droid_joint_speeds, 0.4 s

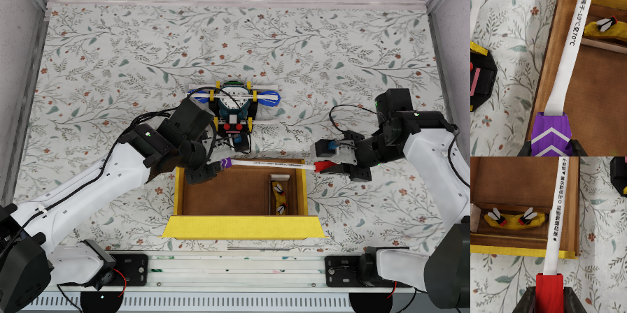R joints 1 83 55 -64 -39 -92, 223 -194 110, -3 63 -78, 100 5 0, 26. L joints -41 86 59 -39 17 33, 228 43 111, 12 -48 -87, -98 -22 -2, 26. Camera -6 11 867, 31 -1 -95, 1 -100 1

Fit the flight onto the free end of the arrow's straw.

[0.00, 0.00, 0.00, 0.00, 0.03, -0.01, 0.80, -0.02, 0.18, 0.18, -0.11, 0.10, 0.27, 0.80]
